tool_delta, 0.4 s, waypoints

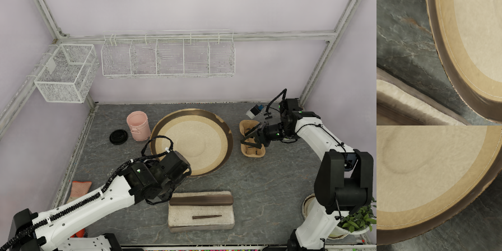R 212 700 504, -80 57 19, 48 39 79, 57. L -59 695 328, 20 86 48, 63 -49 61, 45. Camera 877, -1 78 63, 100 2 0

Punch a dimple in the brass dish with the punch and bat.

R430392519508499439499 L380477492538469492501
